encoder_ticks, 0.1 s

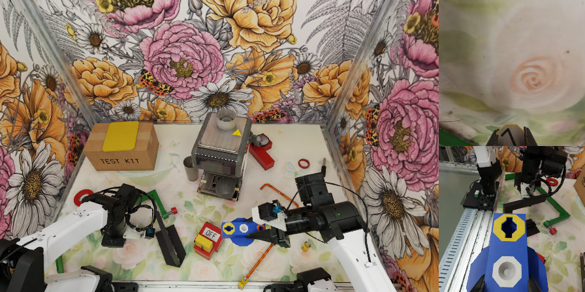R joints 14 49 53 -69 -63 -66, 111 -124 270, -1 91 -41, 100 4 6, 32. L joints -17 72 36 -58 -14 72, 162 297 48, 2 25 -97, -100 -1 -2, 22. Camera -124 -52 883, 64 1 -77, 1 -100 -1
2210,2609,2653,1261,1335,1296,32,1859,2873,2458,1391,1885,2862,22

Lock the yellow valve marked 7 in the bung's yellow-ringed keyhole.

2210,2609,2653,1261,1335,1296,0,1874,2787,2558,1225,1902,2911,0
